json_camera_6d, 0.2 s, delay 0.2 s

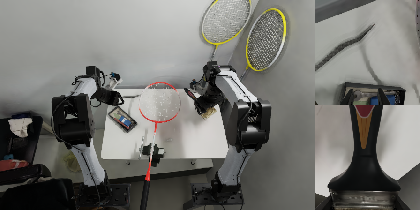R 226 18 887, -1 55 83, 82 -48 33, 71. L -188 -17 935, 47 25 84, 83 21 -52, 34. Camera 859, 3 -53 -85
{"right": {"position": [0.226, 0.018, 0.887], "rotation": [-0.577, -0.685, 0.445, 0.817, -0.475, 0.328], "gripper": 0.071}, "left": {"position": [-0.188, -0.017, 0.935], "rotation": [0.306, -0.945, 0.112, 0.826, 0.205, -0.524], "gripper": 0.034}}

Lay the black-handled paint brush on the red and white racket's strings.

{"right": {"position": [0.125, 0.003, 0.853], "rotation": [-0.151, -0.831, 0.535, 0.987, -0.102, 0.120], "gripper": 0.065}, "left": {"position": [-0.185, 0.012, 0.923], "rotation": [-0.204, -0.866, 0.456, 0.943, -0.300, -0.148], "gripper": 0.035}}
